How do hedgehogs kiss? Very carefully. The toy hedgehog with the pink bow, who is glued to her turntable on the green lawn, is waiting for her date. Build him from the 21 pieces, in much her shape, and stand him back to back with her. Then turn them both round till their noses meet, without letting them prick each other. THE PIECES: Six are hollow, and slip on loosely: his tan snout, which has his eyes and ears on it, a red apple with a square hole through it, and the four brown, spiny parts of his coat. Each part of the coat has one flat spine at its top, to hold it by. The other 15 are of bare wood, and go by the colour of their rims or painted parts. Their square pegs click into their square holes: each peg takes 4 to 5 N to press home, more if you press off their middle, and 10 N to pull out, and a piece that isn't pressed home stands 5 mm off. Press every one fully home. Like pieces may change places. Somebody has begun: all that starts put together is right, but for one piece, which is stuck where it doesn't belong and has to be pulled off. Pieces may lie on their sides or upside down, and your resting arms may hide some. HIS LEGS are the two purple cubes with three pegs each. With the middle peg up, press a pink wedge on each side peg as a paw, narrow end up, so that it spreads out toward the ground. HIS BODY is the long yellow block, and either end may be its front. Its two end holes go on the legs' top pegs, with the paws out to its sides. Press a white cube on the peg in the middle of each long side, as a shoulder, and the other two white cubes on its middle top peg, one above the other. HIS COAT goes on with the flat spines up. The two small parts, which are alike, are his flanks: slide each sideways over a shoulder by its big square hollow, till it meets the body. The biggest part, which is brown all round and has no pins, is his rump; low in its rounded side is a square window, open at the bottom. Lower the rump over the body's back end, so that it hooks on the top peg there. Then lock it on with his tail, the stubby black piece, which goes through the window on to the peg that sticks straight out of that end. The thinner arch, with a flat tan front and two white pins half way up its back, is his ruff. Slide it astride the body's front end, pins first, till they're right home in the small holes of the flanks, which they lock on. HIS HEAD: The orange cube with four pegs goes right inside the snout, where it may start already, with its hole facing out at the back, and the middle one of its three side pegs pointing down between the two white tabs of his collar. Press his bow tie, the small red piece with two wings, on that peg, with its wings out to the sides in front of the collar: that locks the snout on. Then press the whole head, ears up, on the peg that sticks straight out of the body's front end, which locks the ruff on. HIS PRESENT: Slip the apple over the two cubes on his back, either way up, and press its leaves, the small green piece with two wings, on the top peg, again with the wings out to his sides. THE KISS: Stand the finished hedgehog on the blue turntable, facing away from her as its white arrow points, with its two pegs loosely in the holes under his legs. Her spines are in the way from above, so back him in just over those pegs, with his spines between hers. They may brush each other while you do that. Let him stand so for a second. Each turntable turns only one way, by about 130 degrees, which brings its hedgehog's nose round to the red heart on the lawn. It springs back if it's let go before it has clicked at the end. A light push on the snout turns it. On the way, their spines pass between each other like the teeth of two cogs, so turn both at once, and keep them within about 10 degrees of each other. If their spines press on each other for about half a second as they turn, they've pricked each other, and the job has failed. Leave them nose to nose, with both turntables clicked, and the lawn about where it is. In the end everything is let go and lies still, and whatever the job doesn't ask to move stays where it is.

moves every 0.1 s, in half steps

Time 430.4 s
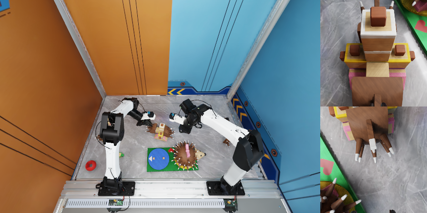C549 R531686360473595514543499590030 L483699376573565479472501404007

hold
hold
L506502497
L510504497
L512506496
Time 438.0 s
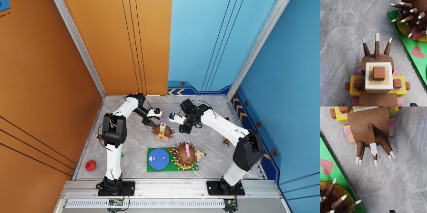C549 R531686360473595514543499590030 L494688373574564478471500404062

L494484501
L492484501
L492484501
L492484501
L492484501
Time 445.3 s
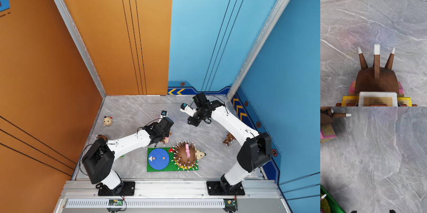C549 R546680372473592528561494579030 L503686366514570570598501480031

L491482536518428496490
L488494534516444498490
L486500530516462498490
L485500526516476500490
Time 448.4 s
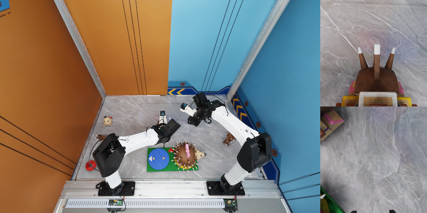C549 R546679372474592529562493578030 L501688369495565576600500506031

L505516509
L503522510
L501526508
L499524504
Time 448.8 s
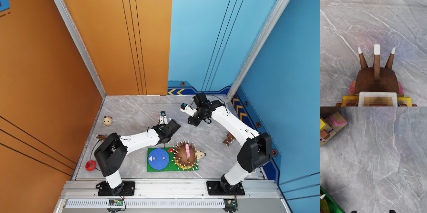C549 R546679372474592529562493578030 L502690370496564576600499506031

L498524502
L498524502
L499526504
L497528505
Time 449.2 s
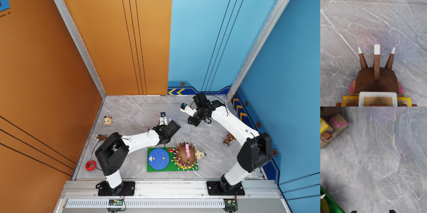C549 R546679372474592529562493578030 L502692370496564576600499506031

L497522505
L496516503
L496510503
L496510503
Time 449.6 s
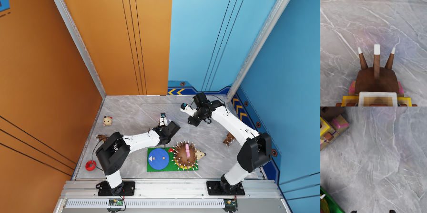C549 R546679372474592529562493578030 L503693370496564577600499506031

L496510503
L496510503
L496510501
L496510501
L496510501
L494510503
L494510503
L496510501
L496510501
L496510501
L494512501
L492514499
L492512499
L494508499
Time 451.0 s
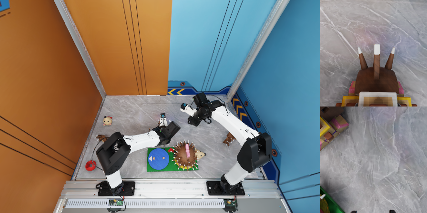C549 R546679372474592529562493578030 L502694370496564577600499507031

L496506501
L494506501
L494506501
L496506501
L496506501
L496506501
L496506501
L496506501
L496506501
L496506501
L496506501
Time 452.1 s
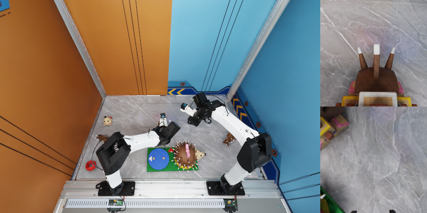C549 R546679372474592529562493578030 L502694370495564577600499507031

L496506499
L496506499
L496506499
L496506499498500500526
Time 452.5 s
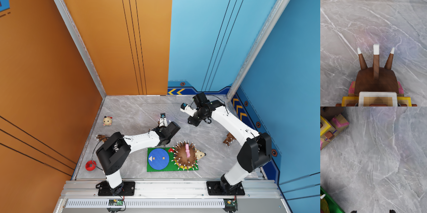C549 R546679372474592529562493578030 L502694370495563577600499507032

L496506499498500500526
L498506498498500500522
L497508494
L497510492494502503500
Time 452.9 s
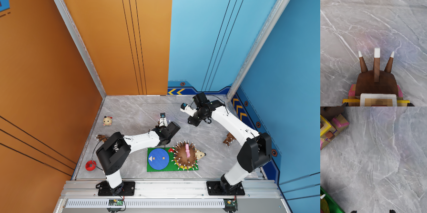C549 R546679372474592529562493578030 L502694371495562579600498508056

L497512492492502503500
R502486528 L499498478494502501500
R503474554 L503484463494502501500
R504474560 L503480459494502501500
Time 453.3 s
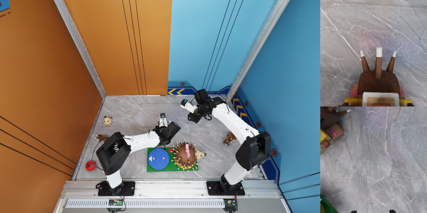C549 R546674378473590534563490577030 L502693370494561579600500508056

R532512524494498497500 L504470453494502499500
R558544478487494496500 L502462453
R571554460485494496500 L498460456
R574544454490494497500 L499468466
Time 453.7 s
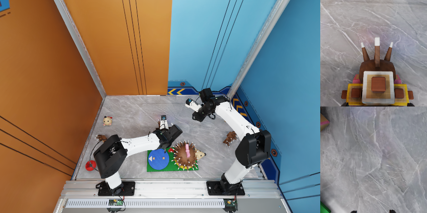C549 R556678378476592530565492576030 L502690365494562579600501507056

R567530455496494499500 L499474478
R560530453498492500500 L500480486
R560534453494494499500 L500482488495500497500
R563536457492498499500 L503482490497502494500
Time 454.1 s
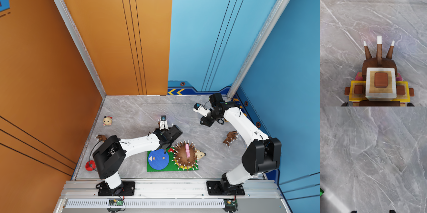C549 R568682372478593529566492575030 L502690364493562578600502508056

R563536457490498497500 L503482490497502494500
R569534456488500498500 L505482489497502494500
R571532458486500498500 L505482489497502494500
R571530456486500498500 L505482489497502494500
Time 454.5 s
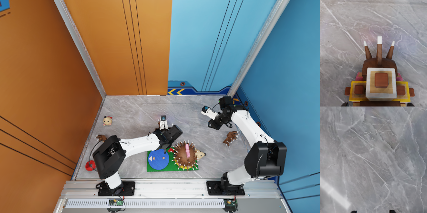C549 R581685368481594528570493571030 L502690364493562578600502508056

R571530456481500496505 L505482489497502494500
R573526456481498496505 L505482489497502494500
R571524460481498496500 L505484489495502495500
R574522468480498499500 L505490493495502497500
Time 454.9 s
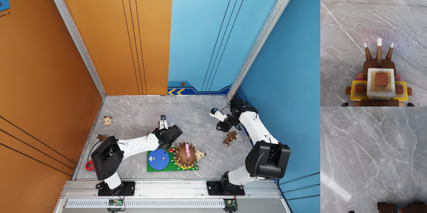C549 R594686364485596525574494567035 L502687363494561579600500508056

R577518473479498497500 L503498495
R576516482477500497500 L503506494
R578516481479498497500 L503506494
R580516477480498499500 L505506495
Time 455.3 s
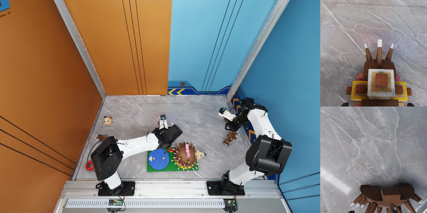C549 R609686365489597522577495564035 L502687363493562579600500508056

R577518473480498499500 L505506495
R568528465480494501500 L505506495
R551536459482490502500 L505506495
R538542454483490506500 L505506495
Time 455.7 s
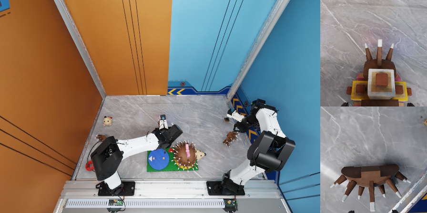C549 R621688362491598519578495563035 L502687363493562578600500508056

R529542458485490506500 L505506495
R512540466485490508500 L505506495
R496546472485490508500 L505506495
R487550480485490508500 L504504497
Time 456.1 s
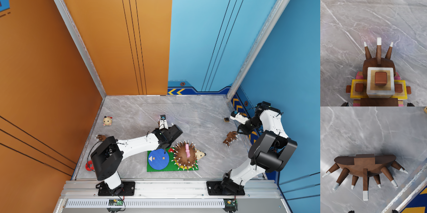C549 R625690360491598518577495564035 L502687363494563578600500508056

R485552482485492508500 L504502497
R486550484487494508500
R488546484487494508500
R490534485489496506500
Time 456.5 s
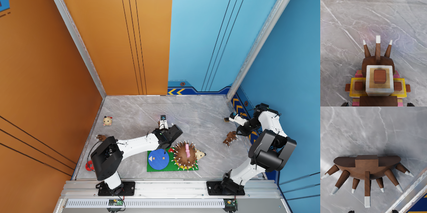C549 R625693359491598517576496565035 L502688362494563577600500507056

R492522489491498505500
R492518487491498505500
R492518485491498505500
R490520487491498505500
R490520487491498505500
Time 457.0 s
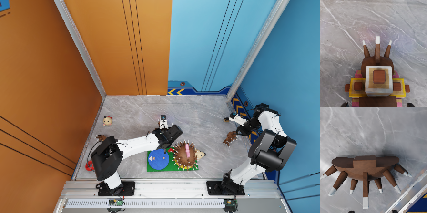C549 R625693360491598517576496565035 L502687362495563577600500507056

R490520485491498505500
R490520485491498505500
R488520484489498506500
R488520484489498506500
R488520484489498506500
R490520483489498506500
R489520481489498506500
R489520481489498506500
R490520483489498506500
R489520481489498506500
R486536486489498506500
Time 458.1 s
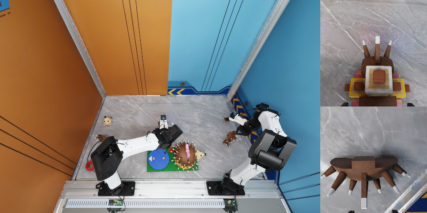C549 R626693360491598518576495565035 L502687362495563577600500507056

R484548488489498506500
R482556488489498506500
R482554488489498506500
R483552490489498506500
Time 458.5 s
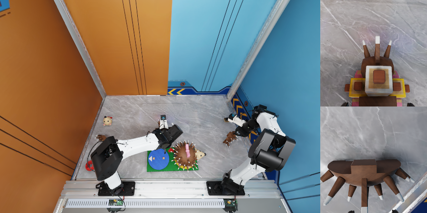C549 R625696360491598518576495565035 L502687362495563577600500507056

R485550490489498506500
R486548488487498508500
R486548488487498508500
R484548486487500508500
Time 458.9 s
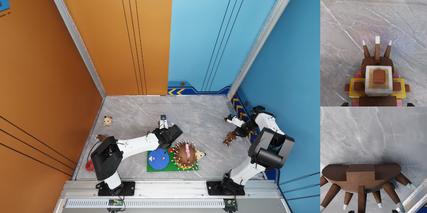C549 R625700361491598518576494565035 L502687362495563577600500507056

R482546484487500508500
R481540482487498508500
R484534484487498506500
R483532482487498506500
